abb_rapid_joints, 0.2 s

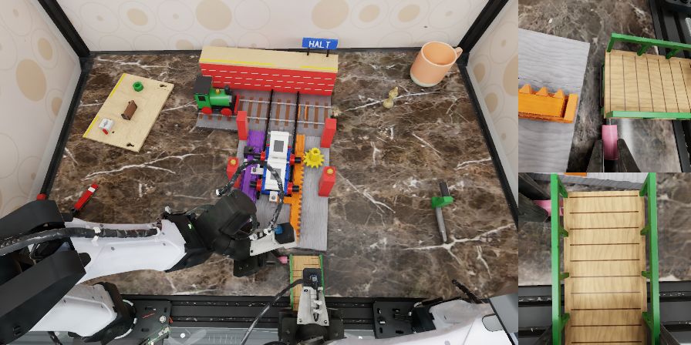R joints 106 94 49 -53 25 108, 11 -72 31, 43 -4 -90, -2 -100 3, 67. L joints -54 92 29 9 30 20, 120 -10 18, -12 -70 -70, -98 -1 19, 12. Camera -3 5 702, 43 3 -90, 1 -100 -3
T_ROB_R: MoveAbsJ [105.6,94.3,49.3,-52.8,24.9,107.6], vmax, fine, tool0;
T_ROB_R: g_MoveTo 66.5;
T_ROB_L: MoveAbsJ [-54.1,92.4,29.2,9.1,30.4,20.2], vmax, fine, tool0;
T_ROB_L: g_MoveTo 11.9;

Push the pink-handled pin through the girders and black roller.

T_ROB_R: MoveAbsJ [105.7,95.5,49.8,-51.1,24.2,104.8], vmax, fine, tool0;
T_ROB_R: g_MoveTo 26.0;
T_ROB_L: MoveAbsJ [-53.5,93.8,29.0,11.6,32.6,21.3], vmax, fine, tool0;
T_ROB_L: g_MoveTo 0.0;
